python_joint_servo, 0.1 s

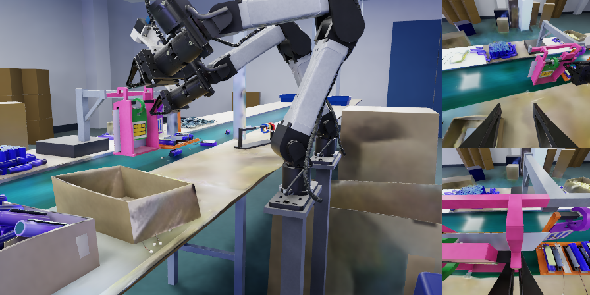R joints 43 114 83 -4 38 24, 465 66 164, 89 -2 -46, -3 -100 -1, 8. L joints 32 67 56 -25 38 25, 340 312 250, 86 -19 -47, -21 -98 0, 51. Camera -165 1025 258, 39 -90 -18, -92 -39 0
right.servo_j([0.747, 1.994, 1.441, -0.068, 0.671, 0.423])
right.gripper.move(0.008)
left.servo_j([0.559, 1.177, 0.974, -0.438, 0.665, 0.434])
left.gripper.move(0.051)

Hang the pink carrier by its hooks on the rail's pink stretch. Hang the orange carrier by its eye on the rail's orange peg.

right.servo_j([0.741, 1.997, 1.453, -0.080, 0.662, 0.418])
right.gripper.move(0.000)
left.servo_j([0.557, 1.182, 0.977, -0.442, 0.660, 0.435])
left.gripper.move(0.052)
